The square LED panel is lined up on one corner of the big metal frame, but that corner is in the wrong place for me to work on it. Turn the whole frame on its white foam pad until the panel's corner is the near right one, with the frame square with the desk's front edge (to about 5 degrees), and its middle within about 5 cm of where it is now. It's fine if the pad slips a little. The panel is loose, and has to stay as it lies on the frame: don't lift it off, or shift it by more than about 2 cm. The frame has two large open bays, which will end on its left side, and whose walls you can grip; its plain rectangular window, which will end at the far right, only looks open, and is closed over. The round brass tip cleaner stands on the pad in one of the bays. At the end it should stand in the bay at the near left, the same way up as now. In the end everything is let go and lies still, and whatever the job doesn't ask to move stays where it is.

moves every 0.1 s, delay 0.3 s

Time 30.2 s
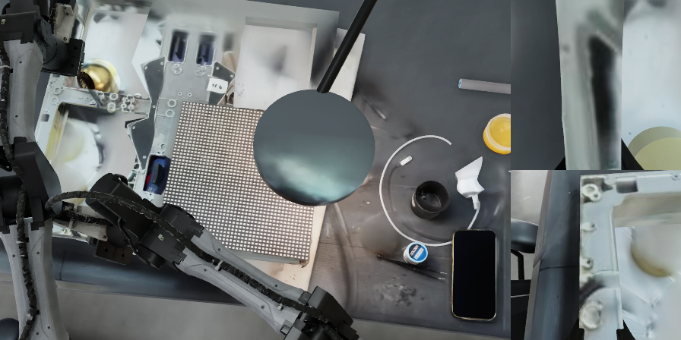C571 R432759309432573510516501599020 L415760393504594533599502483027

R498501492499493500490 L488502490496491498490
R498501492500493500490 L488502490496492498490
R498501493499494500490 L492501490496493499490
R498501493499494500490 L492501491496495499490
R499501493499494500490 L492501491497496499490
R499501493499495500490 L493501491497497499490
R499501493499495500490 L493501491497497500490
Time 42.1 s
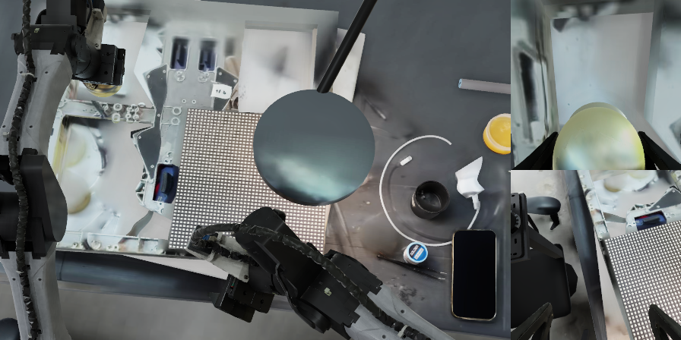C571 R491725290440577520533501594092 L433748384504593536599500488073

L500467432
L500475431
L499481445506499500490
L499486453508499501490
L498495460509499501490
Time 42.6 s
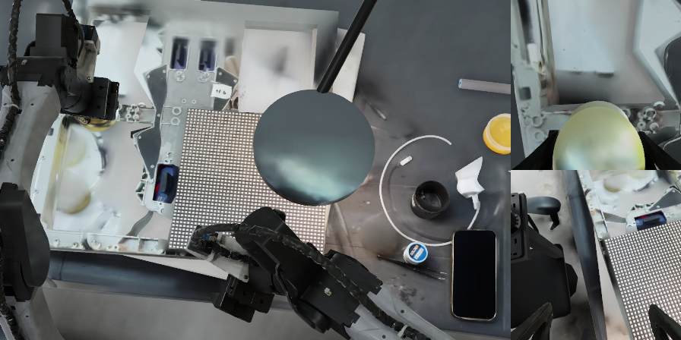C571 R491725290440577520533501594092 L432743361504595530599499488073

L498503464509499501490
L498509477509500500490
L498512489509500500490
L497509502510500501490
L497505507510500501490
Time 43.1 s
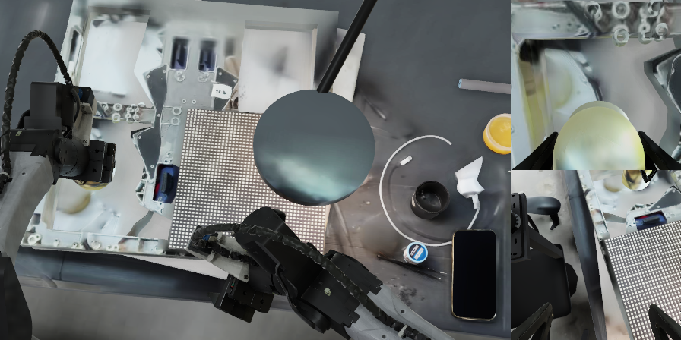C571 R491725290440577520533501594092 L432749337504596529599499488073

L497499512510500501490
L497498512509500501490
L497500509506500501490
L497502509505500501490
L497502508504500501490
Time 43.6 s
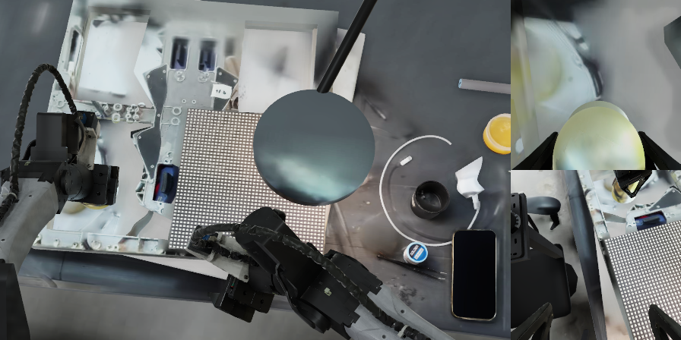C571 R491725290440577520533501594092 L432757333504595532599499488073

L497502507504500500490
L497502506503500500490
L497502506503500500490
L498502505
L498502505
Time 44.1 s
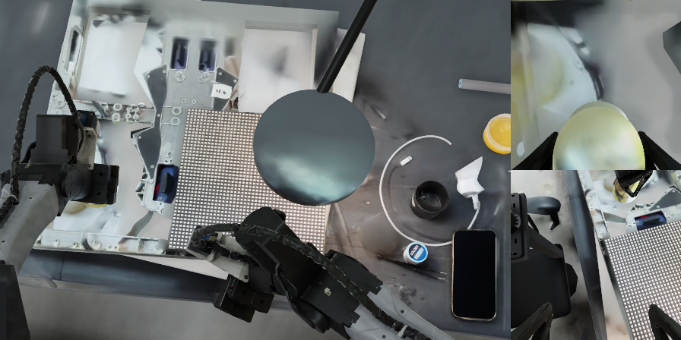C571 R491725290440577520533501594092 L432757334504594534599500488073

L499502505
L499502504
L498502504
L498502504
L498502504
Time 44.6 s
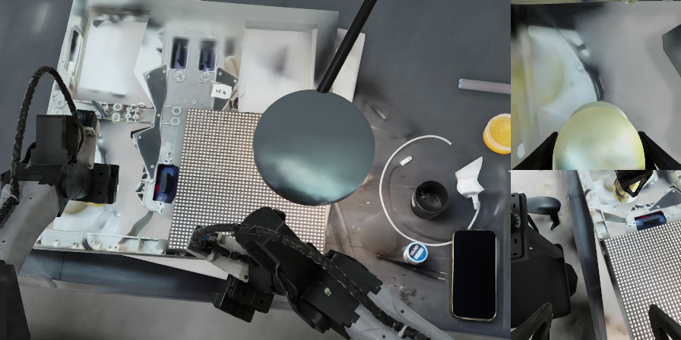C571 R491725290440577520533501594092 L432757334504594535599500488073

L499502504
L499502504
L498502504
L498502503
L498502503
L499502503
L499502503502500500518
L498502503502500500518
L498501502501500500513
L499496502
L499494503
L499494502
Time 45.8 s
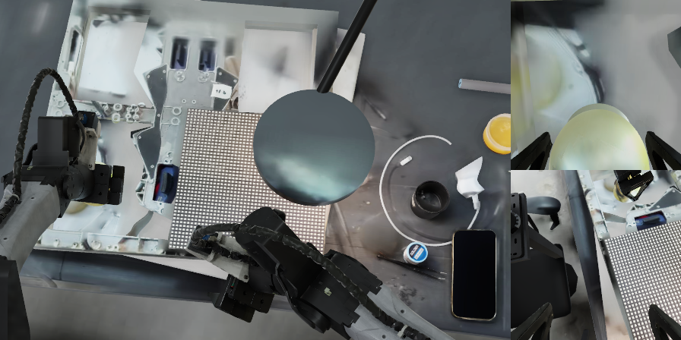C571 R491725290440578520533501594092 L432759334504593535599500488090

L498488500
L499483498
L498469492503500500500
L498458489504501500500
L497447485504501500500
L497444482502501500500
L497444479501501500500
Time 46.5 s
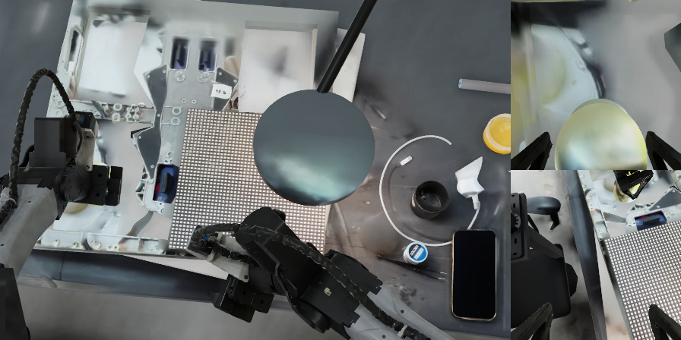C571 R491725290440578520533501594092 L431755333504593537599500489090

L497446477
L497451476498501499500
L496455477498501499500
L498465479
L499473481497501499500
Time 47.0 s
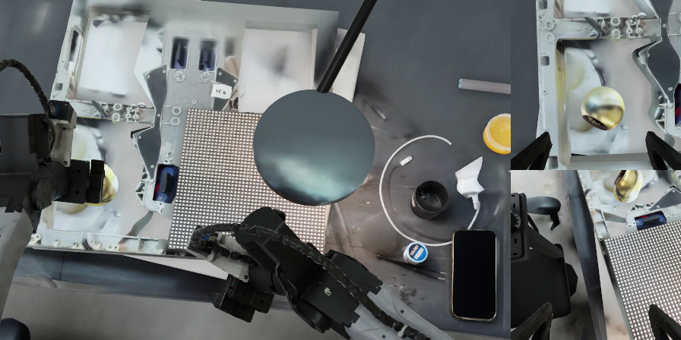C571 R491725290440578520533501594092 L429732329504589545599501489090

L501484485497501499500
L501491489
L502495492
L502494495
L501493497
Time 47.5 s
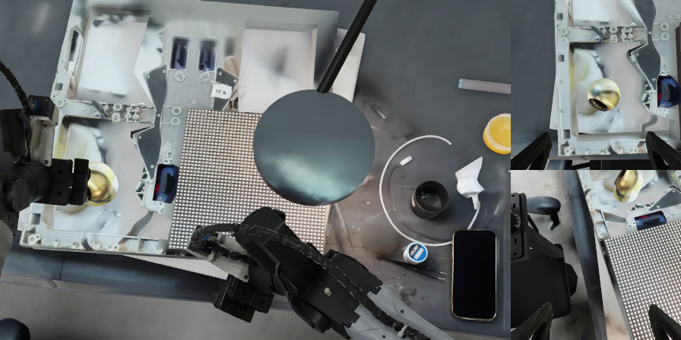C571 R491725290440578520533501594092 L427721325504589545599501490090

L501493498
L501493498
L501495499
L500497499
hold
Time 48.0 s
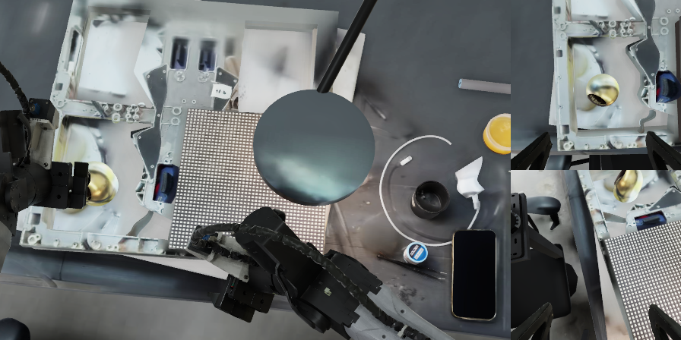C571 R491725290440578520533501594092 L428721324504590543599500489090

hold
hold
hold
hold
hold
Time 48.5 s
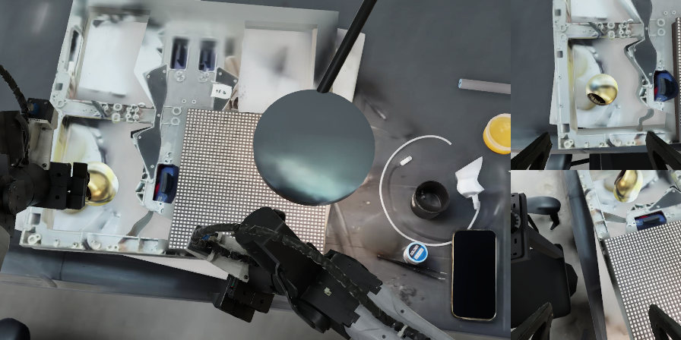C571 R491725290440578520533501594092 L428720323505590544599500489090

hold
hold
hold
hold
hold
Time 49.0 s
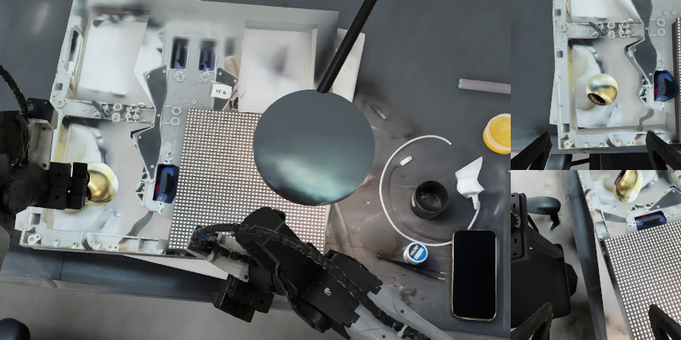C571 R491725290440578520533501594092 L428720323505590544599500489090

hold
hold
hold
hold
hold
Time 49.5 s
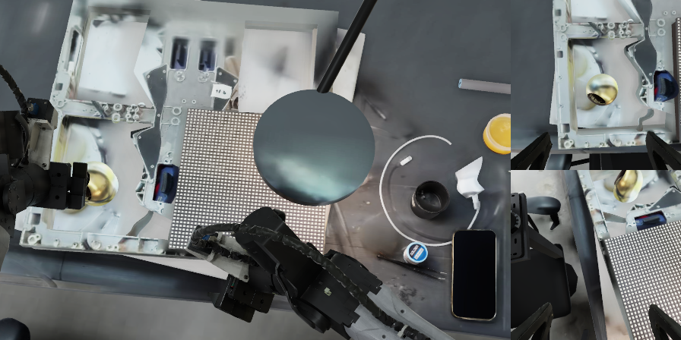C571 R491725290440578520533501594092 L428720323505590544599500489090

done
